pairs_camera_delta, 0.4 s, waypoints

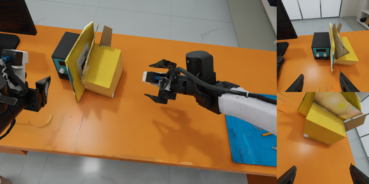R 41 -38 717, -78 -14 62, 18 -98 0, 91. L -271 -36 565, 12 -56 82, 98 19 -1, 60. Camera 705, 7 -57 -82

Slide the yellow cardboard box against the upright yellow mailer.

done
